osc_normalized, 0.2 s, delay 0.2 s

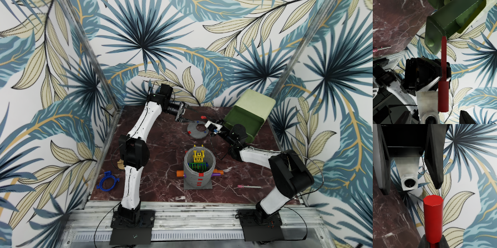R 423 -58 263, 70 70 10, 45 -55 70, 7. L 416 11 290, -15 -94 -31, 66 -32 68, 47. Camera -99 68 890, 61 -2 -79, -1 -100 2

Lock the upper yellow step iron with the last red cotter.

[0.000, 0.000, 0.000, 0.000, 0.000, 0.000, 1.00, -0.008, -0.042, -0.020, 0.002, -0.004, 0.005, -0.06]
